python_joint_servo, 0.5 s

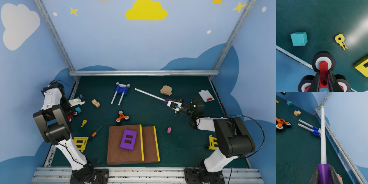R joints 8 95 35 48 -47 -49, 386 -136 163, 58 80 -15, 68 -37 63, 20. L joints 27 112 92 -68 2 78, 340 473 99, 5 -1 -100, -77 -63 -3, 14. Camera -126 36 892, 63 1 -78, 0 -100 -1
right.servo_j([0.135, 1.661, 0.612, 0.831, -0.819, -0.852])
right.gripper.move(0.020)
left.servo_j([0.465, 1.954, 1.614, -1.191, 0.030, 1.359])
left.gripper.move(0.014)

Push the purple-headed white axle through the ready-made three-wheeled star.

right.servo_j([0.042, 1.763, 0.485, 0.990, -1.197, -0.995])
right.gripper.move(0.000)
left.servo_j([0.397, 1.854, 1.535, -1.203, 0.283, 1.456])
left.gripper.move(0.000)
